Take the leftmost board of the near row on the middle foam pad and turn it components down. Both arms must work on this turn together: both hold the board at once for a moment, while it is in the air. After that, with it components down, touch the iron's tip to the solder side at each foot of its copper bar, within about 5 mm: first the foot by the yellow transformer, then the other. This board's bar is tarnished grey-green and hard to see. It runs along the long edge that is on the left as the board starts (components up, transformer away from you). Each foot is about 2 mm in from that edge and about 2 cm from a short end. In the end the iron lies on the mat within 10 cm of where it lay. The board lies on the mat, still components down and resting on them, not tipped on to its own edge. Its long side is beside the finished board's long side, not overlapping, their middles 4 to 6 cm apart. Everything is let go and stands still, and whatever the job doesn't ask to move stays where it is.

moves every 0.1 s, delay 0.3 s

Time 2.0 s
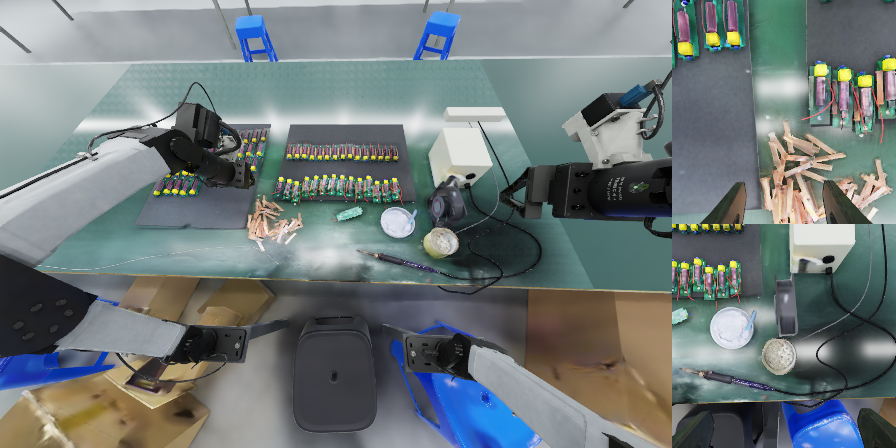C565 R579571296503588548600499495092 L430619343503591540600500492051

L514512523
L512508520502500500493
L511505520502500500493
L512505520
L511506518
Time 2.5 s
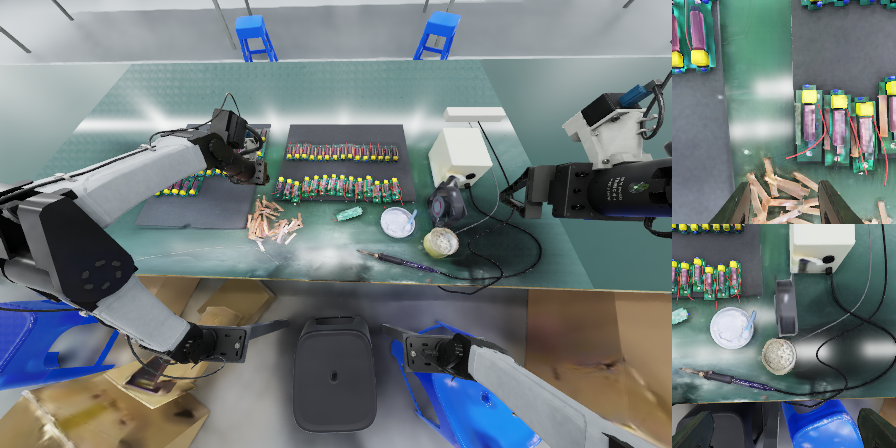C565 R579571296503588548600499495092 L435628352504592539600500491041

L509504515
L508502515
L508501514
L508502513
L508502513
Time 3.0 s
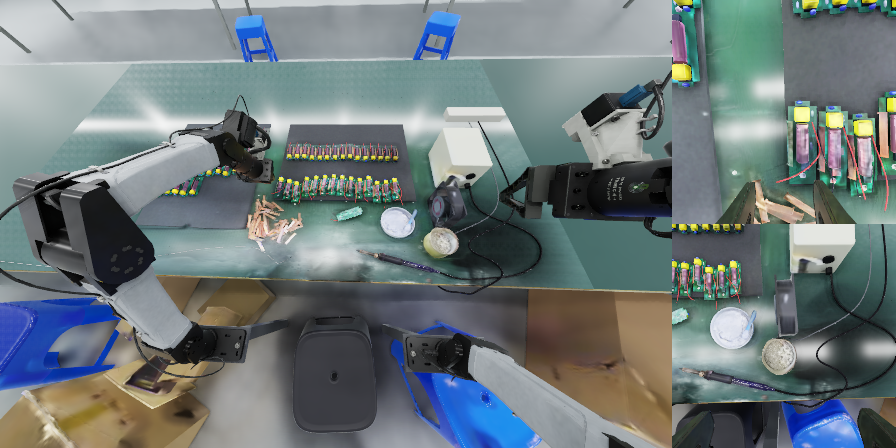C565 R579571296503588548600499495092 L438631356504592539600500491039

L507502512
L506499511
L505498509
L505496508
L505497507
